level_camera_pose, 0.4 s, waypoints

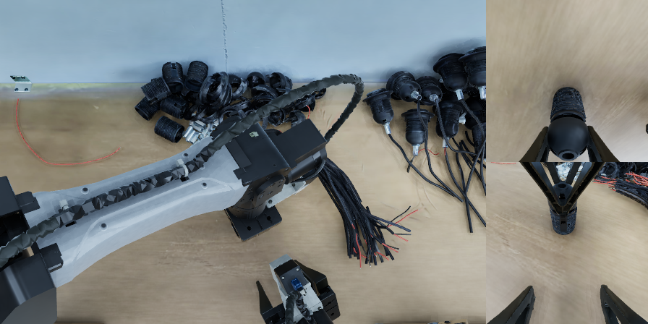R 59 653 49, -39 56 73, 88 -1 47, 67. L 3 626 146, -2 100 -2, 46 0 -89, 37. Camera 687, 0 93 35, 100 0 0
R515663262461556573588499547067 L501657286498600498546500411037

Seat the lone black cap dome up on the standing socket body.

L501658286498600499546500411032
